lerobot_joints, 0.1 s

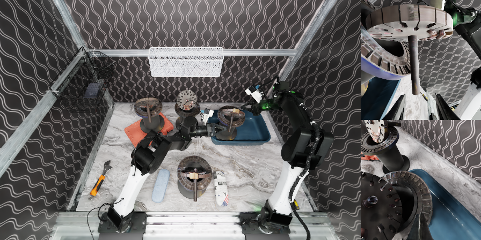R joints -13 125 118 -58 -49 -48, 516 -289 205, 43 68 -59, 77 -62 -15, 1. L joints -38 135 84 57 48 -63, 392 -159 170, 7 -100 4, -51 0 86, 44. Camera -55 57 800, 63 0 -78, 0 -100 0
{"right_j1.pos": -12.5, "right_j2.pos": 124.5, "right_j3.pos": 118.0, "right_j4.pos": -57.7, "right_j5.pos": -48.9, "right_j6.pos": -47.7, "right_grip.pos": 1, "left_j1.pos": -38.2, "left_j2.pos": 135.3, "left_j3.pos": 83.8, "left_j4.pos": 56.6, "left_j5.pos": 48.3, "left_j6.pos": -62.7, "left_grip.pos": 46}

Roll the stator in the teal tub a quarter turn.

{"right_j1.pos": -12.9, "right_j2.pos": 123.6, "right_j3.pos": 115.2, "right_j4.pos": -55.7, "right_j5.pos": -50.5, "right_j6.pos": -57.4, "right_grip.pos": 2, "left_j1.pos": -39.0, "left_j2.pos": 139.7, "left_j3.pos": 86.6, "left_j4.pos": 60.6, "left_j5.pos": 47.3, "left_j6.pos": -67.5, "left_grip.pos": 46}
